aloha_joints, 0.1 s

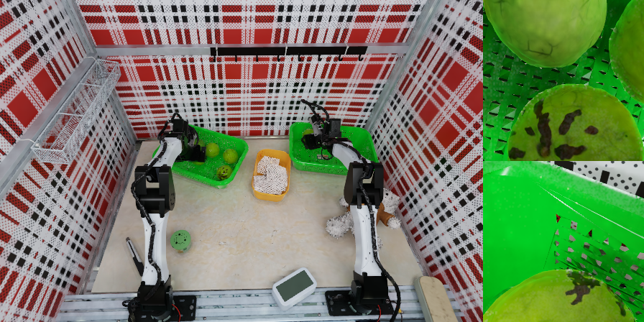R joints -1 149 126 -15 -15 -11, 682 -278 63, 77 24 -59, 29 -96 -2, 63. L joints -2 138 121 -46 10 2, 575 258 57, 43 -18 -88, -14 -98 13, 93. Camera -157 71 883, 65 -2 -76, -3 -100 0
[-0.033, 2.400, 2.105, -0.800, 0.169, 0.041, 0.99, -0.021, 2.606, 2.194, -0.254, -0.262, -0.187, 0.67]

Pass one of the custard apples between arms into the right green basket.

[-0.049, 2.494, 2.170, -0.751, 0.161, 0.013, 1.00, -0.021, 2.689, 2.280, -0.240, -0.245, -0.188, 0.25]
